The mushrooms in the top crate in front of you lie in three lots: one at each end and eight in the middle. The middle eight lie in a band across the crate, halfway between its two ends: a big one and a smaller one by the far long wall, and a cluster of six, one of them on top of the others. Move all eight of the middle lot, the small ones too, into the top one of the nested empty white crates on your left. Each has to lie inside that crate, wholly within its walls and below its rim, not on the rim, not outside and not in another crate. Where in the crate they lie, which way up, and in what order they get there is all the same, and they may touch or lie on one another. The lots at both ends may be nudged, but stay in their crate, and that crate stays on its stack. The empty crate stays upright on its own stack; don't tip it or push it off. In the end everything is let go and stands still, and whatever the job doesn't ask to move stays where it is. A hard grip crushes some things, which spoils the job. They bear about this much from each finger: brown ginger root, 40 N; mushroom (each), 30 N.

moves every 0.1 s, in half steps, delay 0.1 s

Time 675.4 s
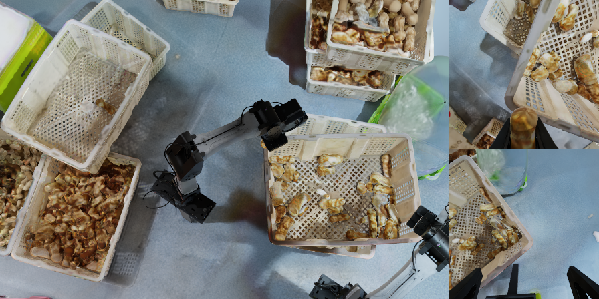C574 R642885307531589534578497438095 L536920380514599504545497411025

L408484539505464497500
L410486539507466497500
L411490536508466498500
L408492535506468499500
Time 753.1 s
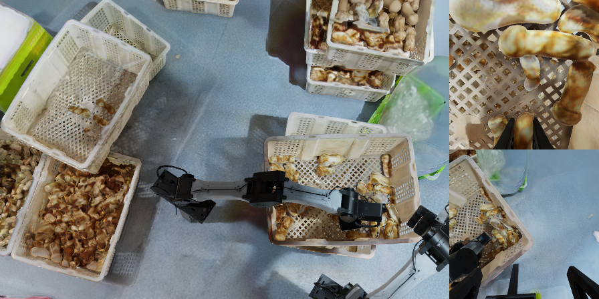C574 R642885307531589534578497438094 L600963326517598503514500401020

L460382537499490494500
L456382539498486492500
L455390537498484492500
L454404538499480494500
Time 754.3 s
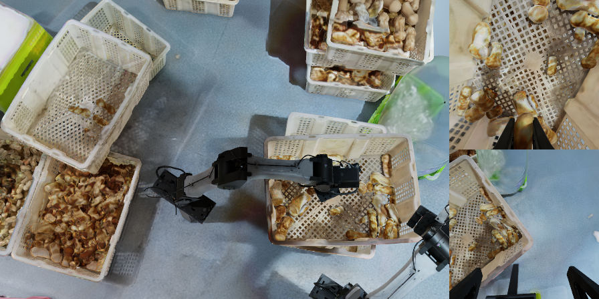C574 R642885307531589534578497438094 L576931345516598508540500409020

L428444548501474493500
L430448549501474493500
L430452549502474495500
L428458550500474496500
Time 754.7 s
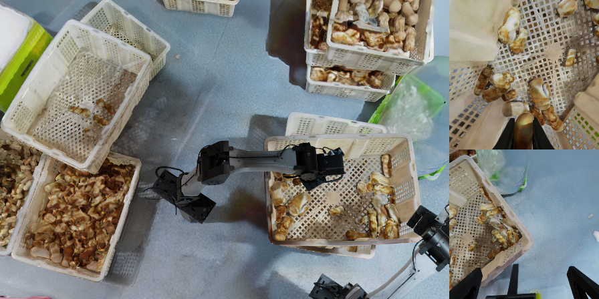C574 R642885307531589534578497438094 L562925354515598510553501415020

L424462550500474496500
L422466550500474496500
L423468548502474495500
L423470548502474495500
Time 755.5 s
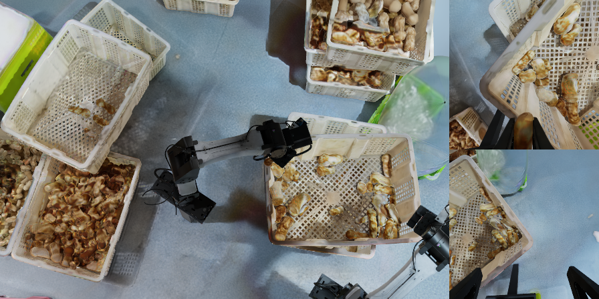C574 R642885307531589534578497438094 L538919372512598514574500433020

L422486546503478496500
L424488545503480496500
L425490547503480496500
L426494544501482497500
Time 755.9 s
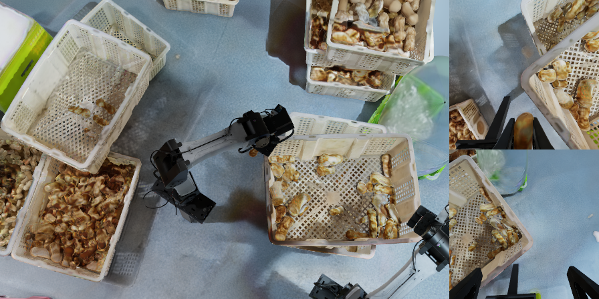C574 R642885307531589534578497438094 L527919379510598516583500444020

L424496541501482497500
L426496540501484497500
L426498535500486496500
L428500534500486496500
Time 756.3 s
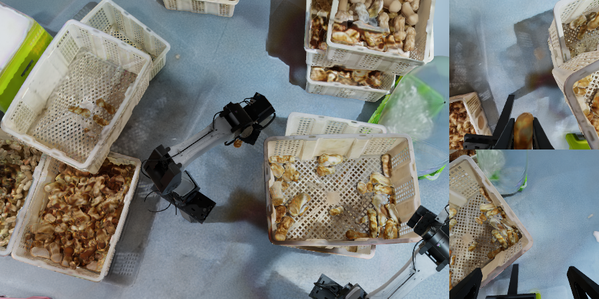C574 R642885307531589534578497438094 L511920389506598518591502458020

L429502532500486496500
L433502532502486495500
L433502532501488493500
L433502532503488492500
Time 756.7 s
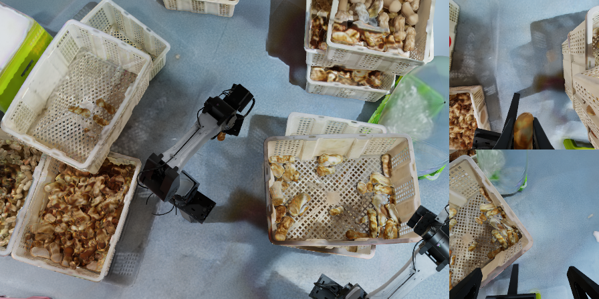C574 R642885307531589534578497438094 L497922395503598518596503471020

L433502532503488492500
L434504529504488494500
L436504528504490494500
L436504528505490493500
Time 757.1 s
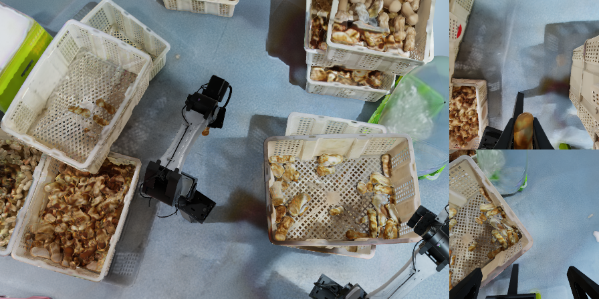C574 R642885307531589534578497438094 L483924400500598517599503484020

L433502527505490493500
L433502527507488492500
L433502527507490492500
L433504527508490494500
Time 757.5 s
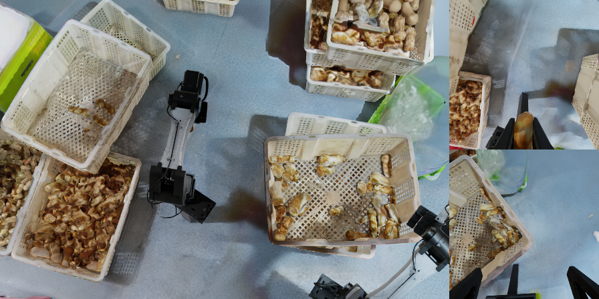C574 R642885307531589534578497438094 L469925404498598517600502497020

L431506528506490495500
L433508527506490495500
L431512526504488494500
L429510527506488495500
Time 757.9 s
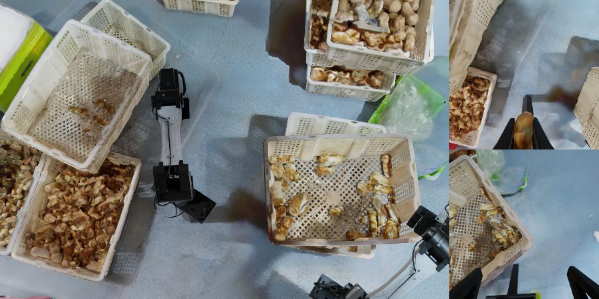C574 R642885307531589534578497438094 L457927406497598518600502507020

L429510527506488495500
L428508530509488496500
L427504533510488497500
L424500536512488497500
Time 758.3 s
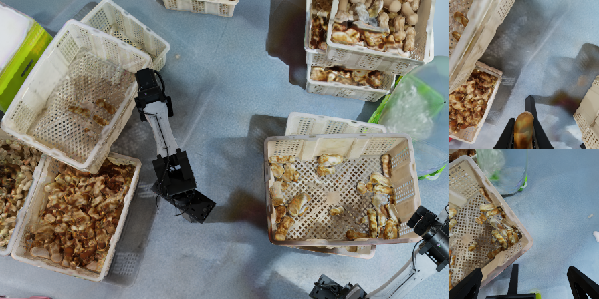C574 R642885307531589534578497438094 L441931406495599514598501521020

L421498540513488498500
L418498541513486500500
L417498540513486500500
L416500538513486500500
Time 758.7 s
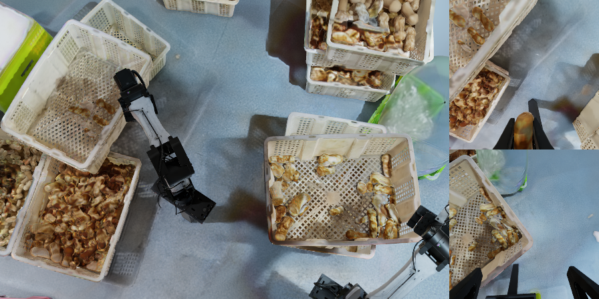C574 R642885307531589534578497438094 L428934408494599513594501533020

L414500539513486500500
L416502538513486500500
L415504536512484501500
L413506535512484501500
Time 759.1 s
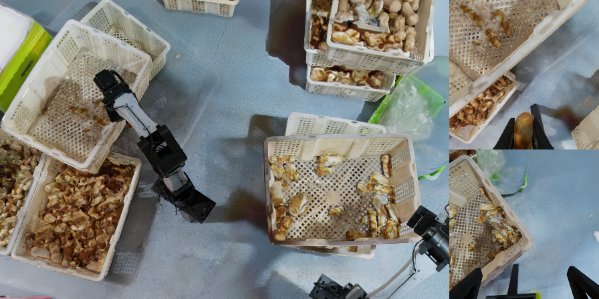C574 R642885307531589534578497438094 L414938410493599513590501543020

L412508533512482501500
L411512531512482503500
L413514531512480503500
L413518531512480503500
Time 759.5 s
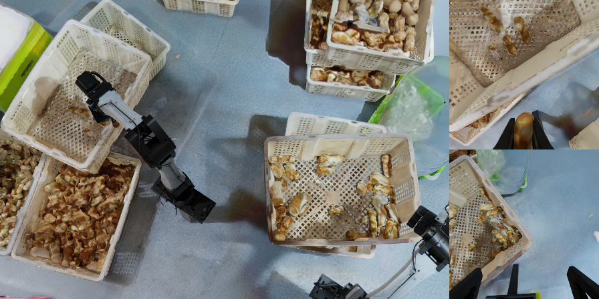C574 R642885307531589534578497438094 L400942411491599512585501553020

L410520530511478504500
L411524527511478504500
L412528524511476504500
L414534523511476504500
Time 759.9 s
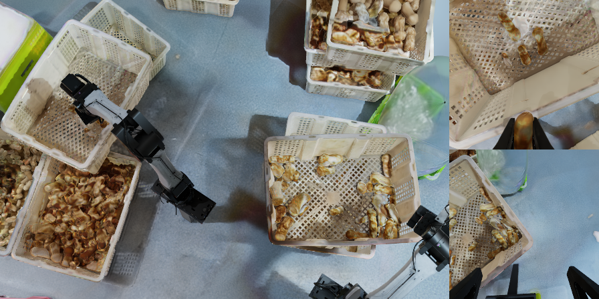C574 R642885307531589534578497438094 L389947413490599512579501561019

L415538521509476505500
L418544519509476505500
L420548518507474505500
L424554516507474505500
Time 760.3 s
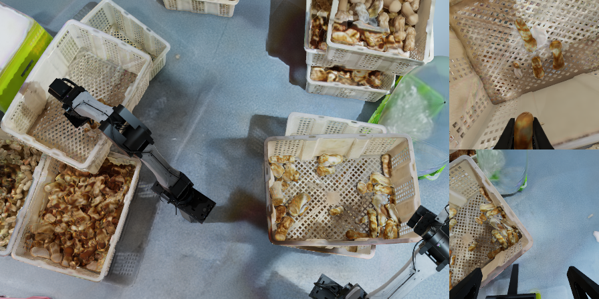C574 R642885307531589534578497438094 L377957413489599511570500571019

L424556516507474505500
L429560514507474505500
L431562513508476507500
L434566511508478507500
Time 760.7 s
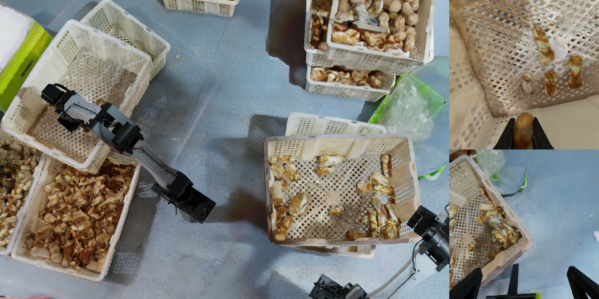C574 R642885307531589534578497438094 L368969413488599510561500579019

L437568512508480507500
L437570512508484507500
L442570512506486508500
L453544513506490508500
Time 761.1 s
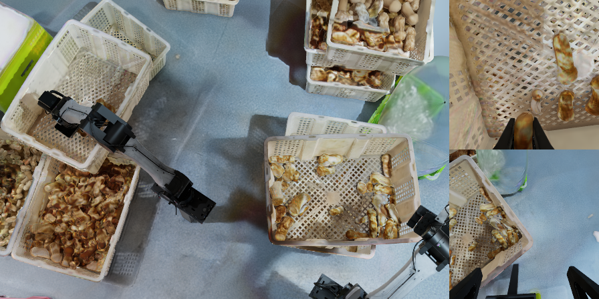C574 R642885307531589534578497438094 L361982412487599509555500584019

L460540514505494506500
L465536515507496505500
L463540515508496507500
L473534508506496504500
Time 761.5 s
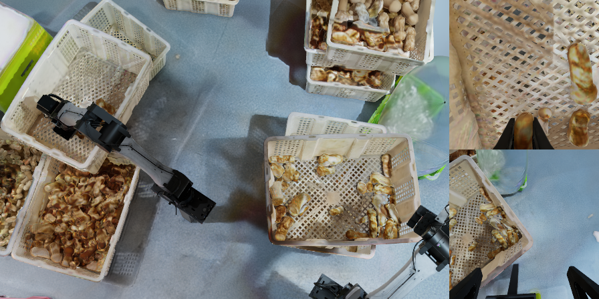C574 R642885307531589534578497438094 L358988413486599509553500585019

L480532509506498504500
L479524512506498504500
L478520515507498505500
L480522514504498505500
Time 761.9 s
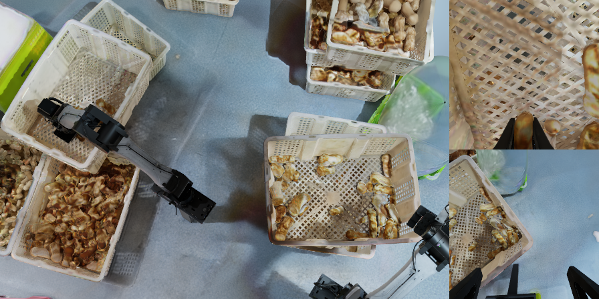C574 R642885307531589534578497438094 L357994412486599509552500585019

L482520513504498505500
L484520512506498504500
L484518512506498504500
L485518511506498504500
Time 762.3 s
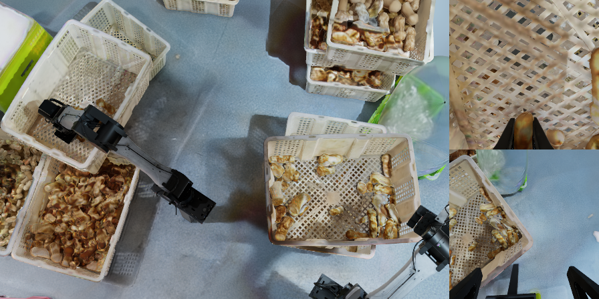C574 R642885307531589534578497438094 L357997412485599509552500585019

L486514509
L486510509
L487506511
L489506510
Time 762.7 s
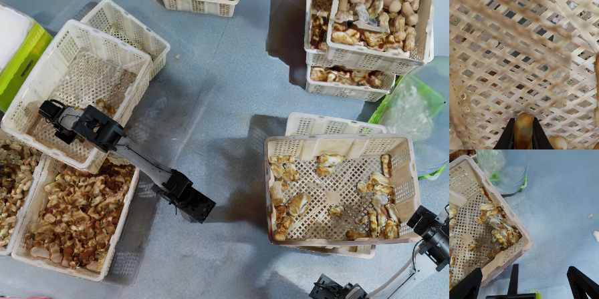C574 R642885307531589534578497438094 L356998412485598509552500585019

L489506510
L491506509
L490504507
L494500505
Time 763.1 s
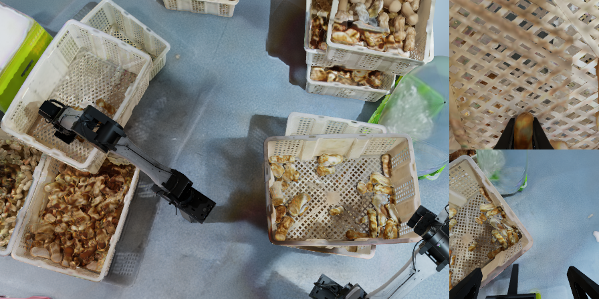C574 R642885307531589534578497438094 L356999413484598510552500585019

L494498505
L497498504
hold
hold
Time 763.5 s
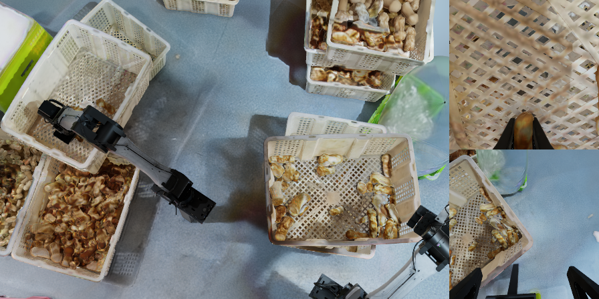C574 R642885307531589534578497438094 L354999413483598510551500586019

hold
hold
L503500501499502498516
L502500499499502498516
L502500499499500498509
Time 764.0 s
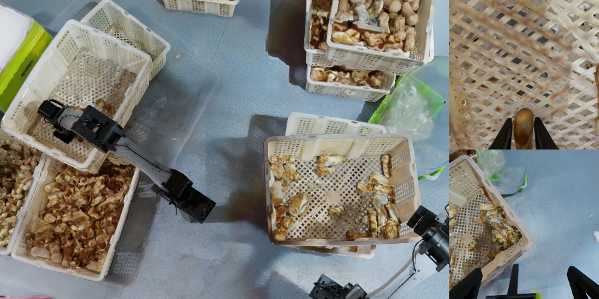C574 R642885307531589534578497438094 L354998414483598511551500586034

L504502498
L505502497
L504502498
L504486498
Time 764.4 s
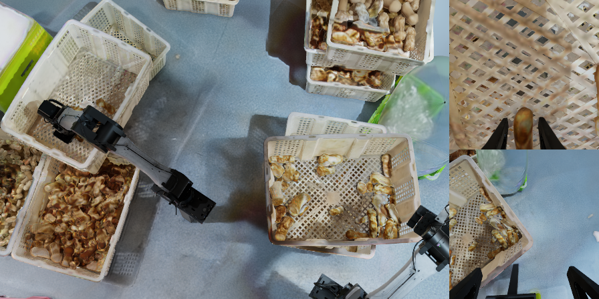C574 R642885307531589534578497438094 L354999413484598510551500586034

L502470499
L507442501
L510414502
L519388507503504505500
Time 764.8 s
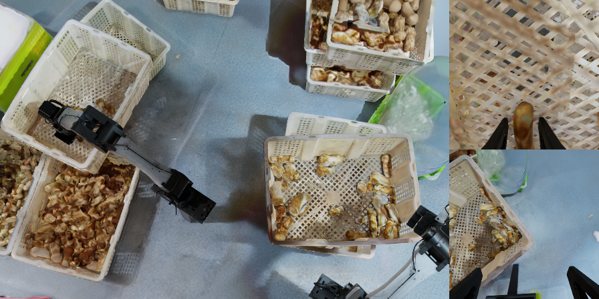C574 R642885307531589534578497438094 L357998412487599508551500586034

L524370508503506507500
L535372508504508509500
L547384511503512507500
L561398506502516504500
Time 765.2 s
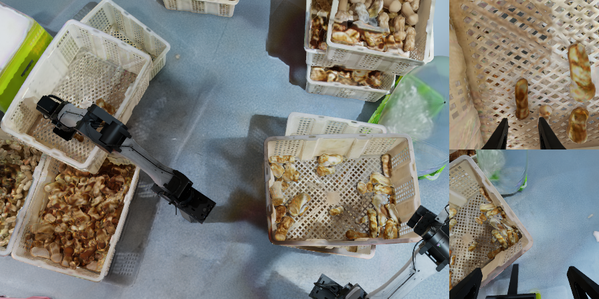C574 R642885307531589534578497438094 L361982412485598510553500585034

L565404507501520502500
L568408503502524504500
L571408504502528504500
L574412502502530504500
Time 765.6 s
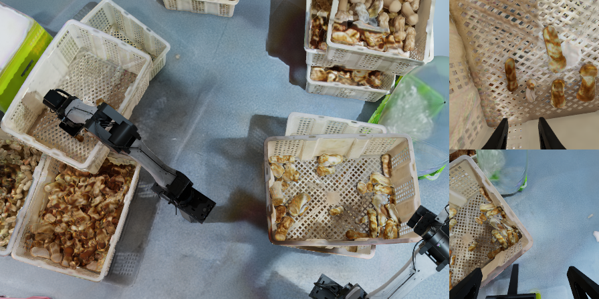C574 R642885307531589534578497438094 L371971412487599511560499580034

L575414504502532504500
L580422501502532504500
L586426499502532504500
L588432498504532503500
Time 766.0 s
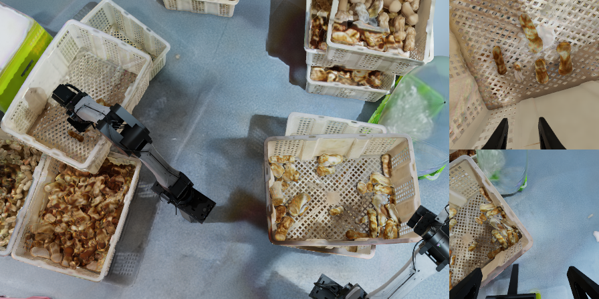C574 R642885307531589534578497438094 L380962412488598512569499572034

L590434499504532503500
L590438499504530503500
L592442498501530502500
L593446495501530502500
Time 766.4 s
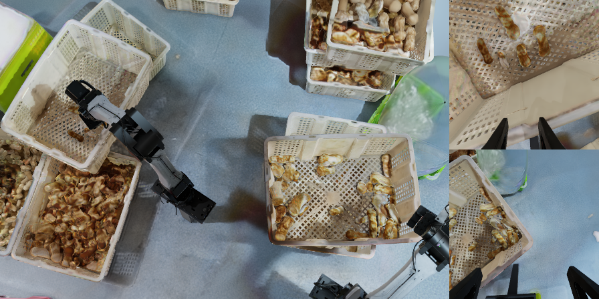C574 R642885307531589534578497438094 L395953412490598515580499560034

L594450493501530502500
L597454489503530501500
L596454487503530501500
L596456487503530501500
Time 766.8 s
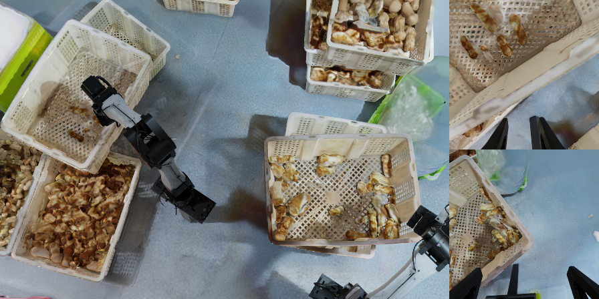C574 R642885307531589534578497438094 L407948412492598516587499550034

L596458487501530502500
L598462487501530502500
L599466484500530500500
L595468481500528500500
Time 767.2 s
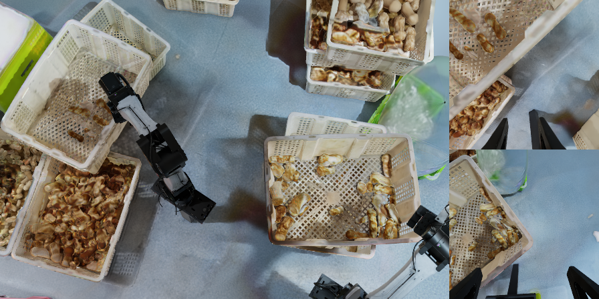C574 R642885307531589534578497438094 L421942412494598517593499537034

L595468481500528500500
L596470479500526500500
L596472479500526500500
L594472475500524500500
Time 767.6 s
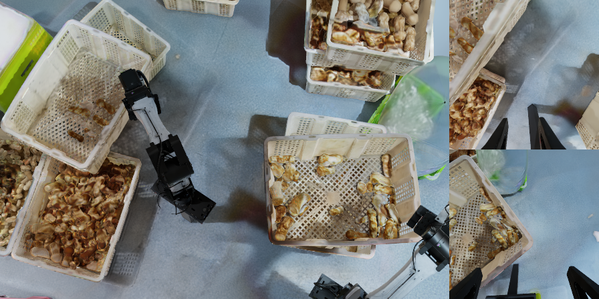C574 R642885307531589534578497438094 L436937412497598518598499521034

L592474474500522500500
L588476471500520500500
L587478469499520503500
L586478468499520503500
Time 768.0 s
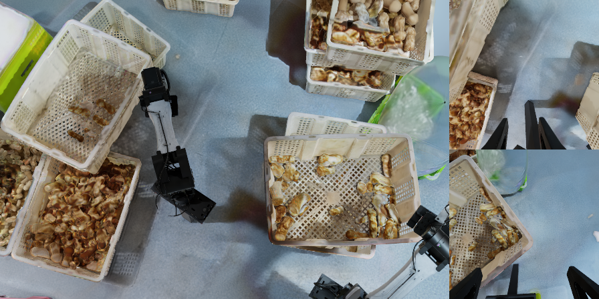C574 R642885307531589534578497438094 L454933410501598519600498504034

L582478468499518503500
L578478465499518503500
L575478466502516504500
L576474468502518504500
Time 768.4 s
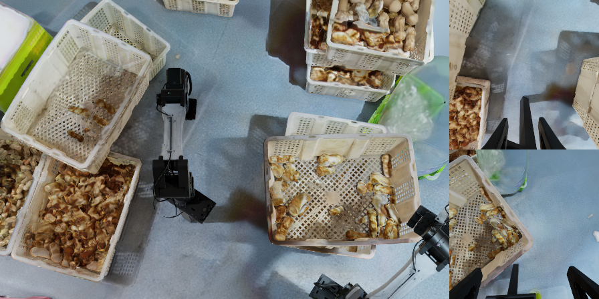C574 R642885307531589534578497438094 L469930406505599516599497489034

L574472469504516505500
L572470470506516504500
L570468471508516503500
L569468469508516503505
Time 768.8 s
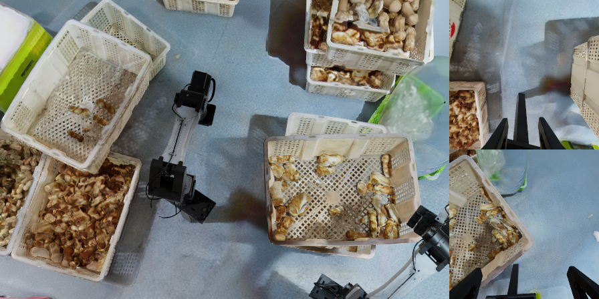C574 R642885307531589534578497438094 L483929401506599514597497475034

L569468469510516502505
L568470465510516502500
L567474464507514501500
L567476464507514501500
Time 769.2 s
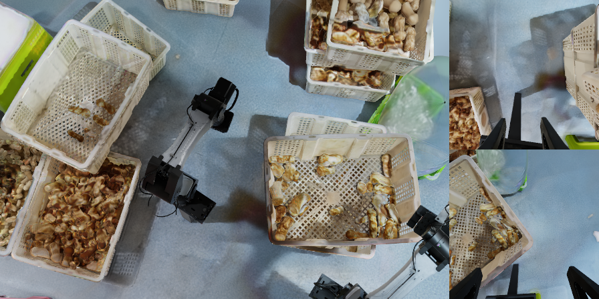C574 R642885307531589534578497438094 L495926396508599514593498463039

L567478464507516501500
L566484462505516502500
L563486461505516502500
L565486460505516502500
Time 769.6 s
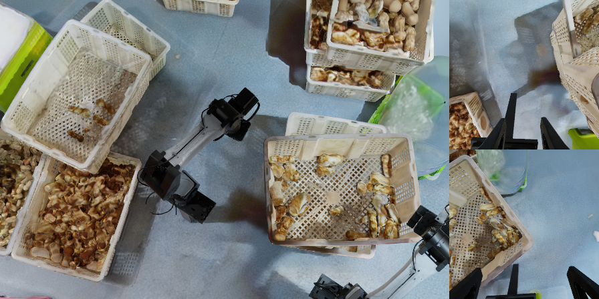C574 R642885307531589534578497438094 L510924388510599512586497450039

L565486460507516501500
L565488460507516501500
L565490460507516501500
L565490460508516498500
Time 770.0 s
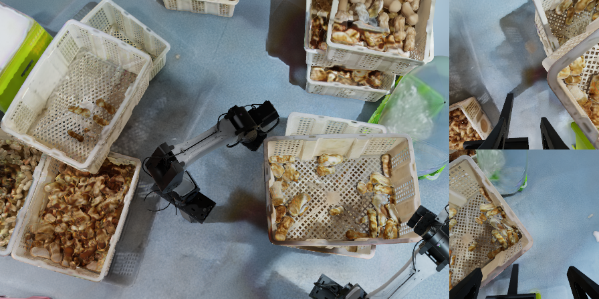C574 R642885307531589534578497438094 L522923380511599510579498439039

L565492460508518498500
L567492459507518497500
L572492461507518497500
L574494460509520496500
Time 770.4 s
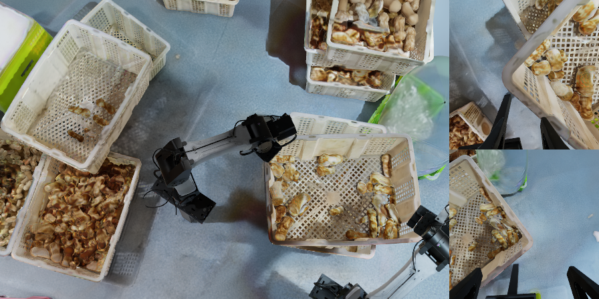C574 R642885307531589534578497438094 L533924371511599508571498429039

L573496458509520496500
L573498458508520494500
L574498460508520494500
L574500460508520494500
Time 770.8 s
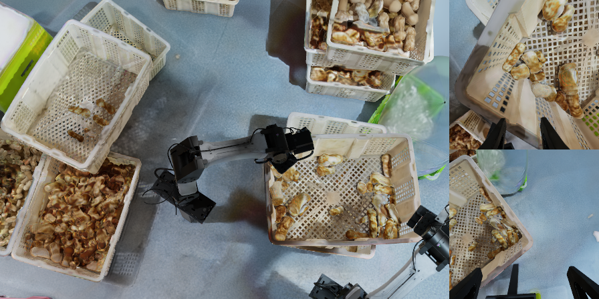C574 R642885307531589534578497438094 L545926363511599507561499421039

L575502458506522495500
L575504458506522495500
L575506458506524495500
L574508456506526495500
